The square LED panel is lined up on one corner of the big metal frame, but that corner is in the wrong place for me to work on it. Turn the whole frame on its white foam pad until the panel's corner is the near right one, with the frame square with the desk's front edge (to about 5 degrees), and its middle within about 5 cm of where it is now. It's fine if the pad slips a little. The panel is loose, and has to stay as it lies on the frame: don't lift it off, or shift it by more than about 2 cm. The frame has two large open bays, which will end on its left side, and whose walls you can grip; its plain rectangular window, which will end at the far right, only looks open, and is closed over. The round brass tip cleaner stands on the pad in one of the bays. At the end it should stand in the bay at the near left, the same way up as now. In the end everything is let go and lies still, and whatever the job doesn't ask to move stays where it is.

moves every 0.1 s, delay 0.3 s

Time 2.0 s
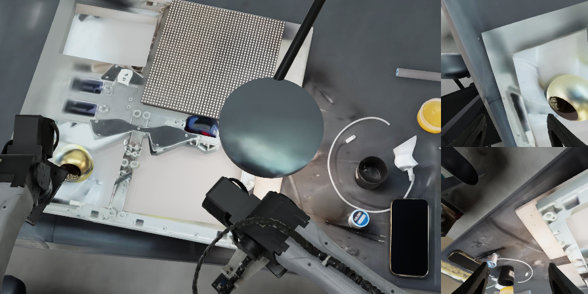C571 R522735287512599511425502566067 L417743308472595511542501591067

R490542527505481496500 L487526498500490502500
R495536522503490497500 L488522498500495502500
R501534518502495497500 L489519499499497502500
R504528512500497497500 L491515498
R505524508500497497500 L492513497
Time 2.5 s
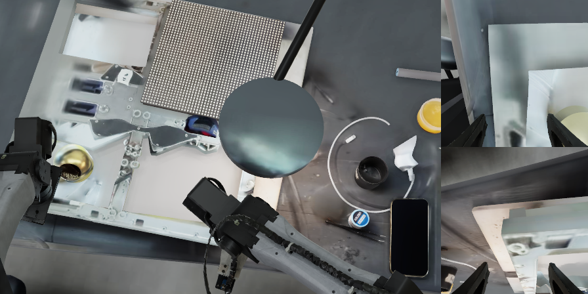C571 R513753299507596526404499529067 L412756310472596506520500598067

R506516503499498496500 L494509495497500502500
R507512499499498496500 L495507494497500502500
R507509498498499496500 L496505493496500502500
R508508497498499495500 L496504492496500502500
R509508496498499495500 L496504491495500502500
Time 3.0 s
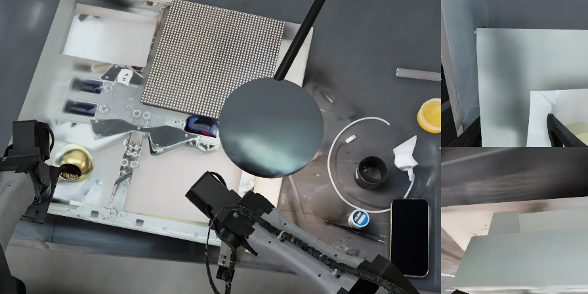C571 R513759303506596528404498527067 L411759311472596508519497598067

R509508496498499495500 L496504491495500502500
R508507496498499495500 L496504491496500502500
R507506497498499496500 L497502492497500501500
R506503497498500497500 L498501494
R504501498 L499499497
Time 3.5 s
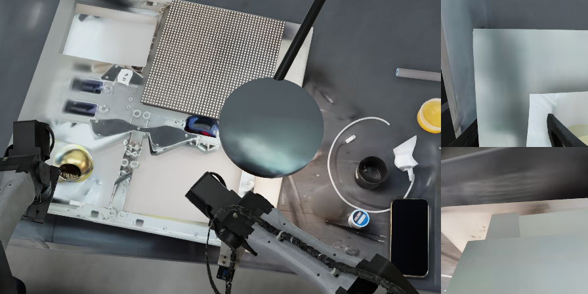C571 R513761303507596528404499526067 L410760311471595507519499598067

R502499499
hold
hold
hold
R499499501
